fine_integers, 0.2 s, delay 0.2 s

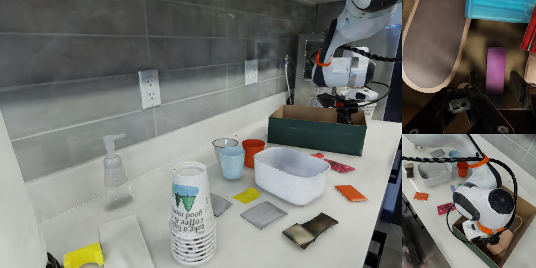R 468 -463 15, 0 0 -100, 59 -81 0, 42. Camera 84 534 373, 75 -58 -32, -62 -79 -4
46844,-46272,1521,-29848,-9703,4,4163

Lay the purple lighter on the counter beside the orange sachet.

46932,-46374,1566,-29849,-9685,-60,3747
